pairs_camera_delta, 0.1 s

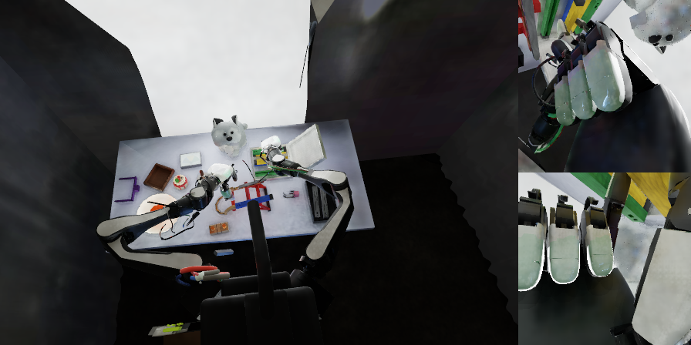R 55 -58 1453, -35 51 78, 11 86 -50, 38, tips 29 99 70, 35 38 77, 15 70 -3, 30 67 -19, 44 66 -31. L -110 64 1240, 38 48 79, 12 -87 47, 69, tips 4 -123 87, 4 -29 91, 16 -80 19, 36 -79 13, 54 -79 7. Camera 1281, -1 -48 -88

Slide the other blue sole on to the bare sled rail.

R: position x=+13 y=-9 z=+0 rotation rx=+1.6 ry=+2.5 rz=+0.3 grip=-1 thumb thumb_x=+0 thumb_y=+0 thumb_z=+0 index index_x=+0 index_y=+1 index_z=+0 | L: position x=+0 y=+0 z=+0 rotation rx=+0.0 ry=+0.2 rz=+0.0 grip=+5 thumb thumb_x=+0 thumb_y=+1 thumb_z=+0 index index_x=+0 index_y=+0 index_z=+0
